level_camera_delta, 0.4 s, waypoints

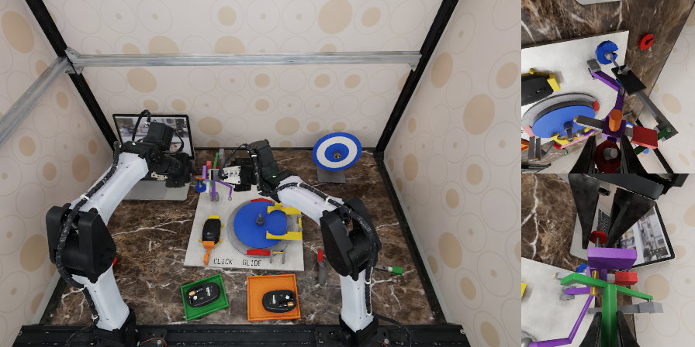R -115 678 575, -77 45 45, 3 -68 74, 14. L -215 690 570, 42 83 36, 4 -41 91, 24. Camera 879, 0 76 65, 100 0 0

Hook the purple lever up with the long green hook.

R505518499502501498528 L498494503503501498498
